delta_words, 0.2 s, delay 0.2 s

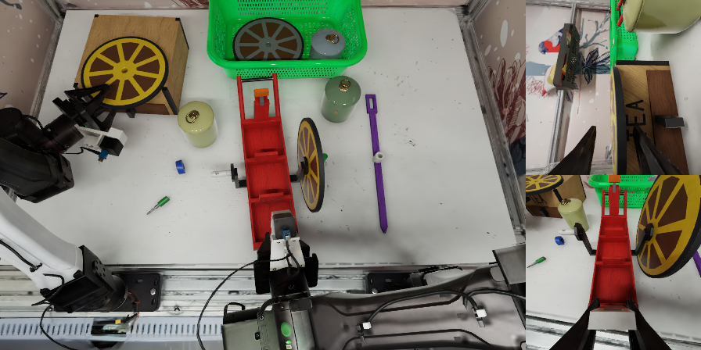R 27 592 91, -11 62 78, 99 3 12, 32. L -329 588 390, 62 8 78, -3 100 -8, 46. Camera 700, 0 94 34, 100 0 0

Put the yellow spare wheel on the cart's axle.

R right 0 close 32 L up 1 tipaway 0 close 5
